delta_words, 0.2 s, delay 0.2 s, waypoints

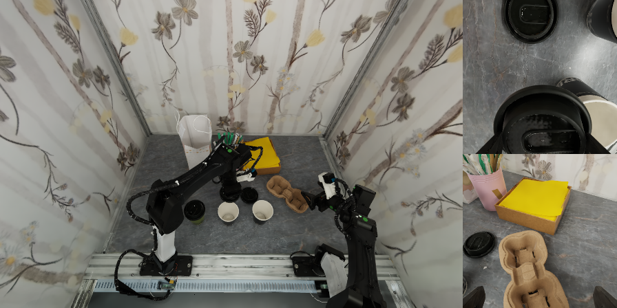R 342 693 380, -45 43 78, 87 1 49, 93. L 5 722 387, 5 100 0, 35 -2 -94, 70. Camera 883, 1 78 63, 100 -1 0

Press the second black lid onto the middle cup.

R down 1 tipaway 0 open 1 L left 14 up 10 near 46 cw 1 tipright 1 close 3
